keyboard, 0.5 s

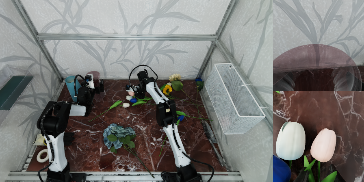R 6 867 677, -34 90 27, 17 -23 96, 32. L -282 714 685, 9 -1 100, 100 0 -9, 95. Camera 885, 0 77 64, 100 0 0

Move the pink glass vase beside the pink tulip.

R> d1 s1 x32 L> f1 s1 x42
